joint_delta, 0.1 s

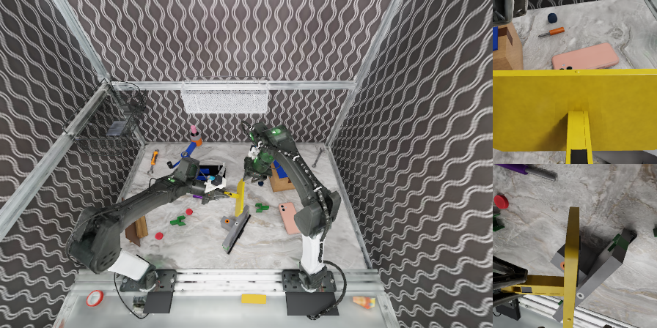R joints 27 112 124 -93 -22 26, 309 -75 253, -6 40 -92, 4 -92 -40, 33. L joints -27 89 59 -17 54 47, 277 13 196, 0 -90 -43, -99 5 -9, 14. Camera -105 -61 883, 62 0 -79, 0 -100 1

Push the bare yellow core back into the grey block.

R506513500513494509499 L500500500500500500486
